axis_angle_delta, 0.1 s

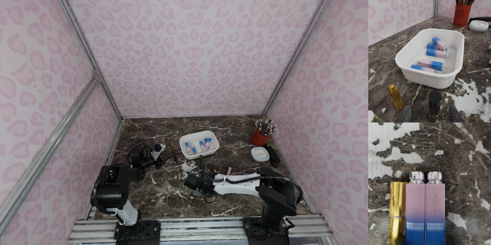R 186 -20 24, 34 1 -94, 1 -100 -1, 47. L 350 168 110, 50 -83 -24, -85 -52 0, 40. Camera -90 77 893, 66 -1 -75, -2 -100 -1

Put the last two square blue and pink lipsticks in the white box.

right position: 0.3 0.1 -0.6; rotation: -0.95 0.31 -0.01 1.3; gripper: 4.8
left position: -0.4 -0.4 0.9; rotation: -0.30 0.05 -0.95 1.6; gripper: 4.1
